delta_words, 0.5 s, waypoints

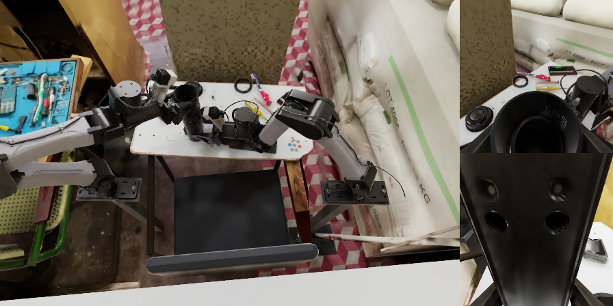R -132 853 504, -99 8 15, 15 1 99, 64. L -148 682 506, 77 30 57, 61 -6 -79, 73. Camera 908, -2 90 43, 100 2 0

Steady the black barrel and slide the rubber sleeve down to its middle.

R right 0 tipaway 0 close 41 L left 1 down 19 near 3 tipaway 6 cw 1 tipright 1 close 40
